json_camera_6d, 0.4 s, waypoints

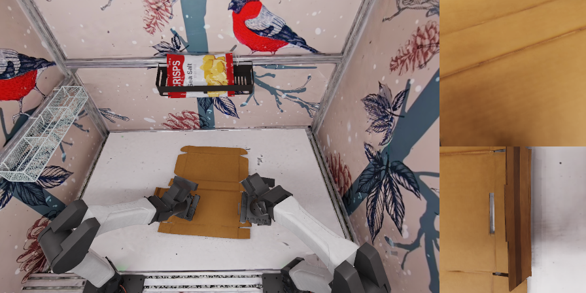R 113 278 805, -10 37 92, 99 15 5, 55. L -138 268 920, 28 10 96, 90 31 -30, 60. Camera 887, -2 -65 -76
{"right": {"position": [0.113, 0.278, 0.805], "rotation": [0.121, -0.917, 0.380, 0.987, 0.151, 0.050], "gripper": 0.055}, "left": {"position": [-0.138, 0.268, 0.920], "rotation": [0.323, -0.946, 0.005, 0.905, 0.308, -0.295], "gripper": 0.060}}

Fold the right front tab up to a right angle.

{"right": {"position": [0.111, 0.315, 0.819], "rotation": [0.209, -0.885, 0.416, 0.894, 0.345, 0.284], "gripper": 0.054}, "left": {"position": [-0.143, 0.277, 0.921], "rotation": [0.335, -0.942, 0.030, 0.901, 0.311, -0.302], "gripper": 0.060}}
